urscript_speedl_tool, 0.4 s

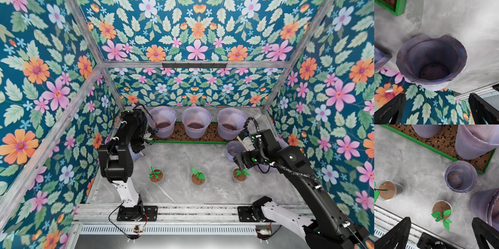R 267 642 311, -20 87 44, 91 -1 42, 90. L -307 759 434, -31 95 -10, 51 8 -86, 90. Camera 890, 0 79 62, 100 0 0

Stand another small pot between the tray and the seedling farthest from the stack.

speedl(in_tool([0.000, 0.000, 0.000, 0.00, 0.00, 0.00]), a=5) # right
rq_move(0) # right
speedl(in_tool([-0.020, -0.002, 0.039, -0.02, -0.07, -0.03]), a=5) # left
rq_move(0) # left
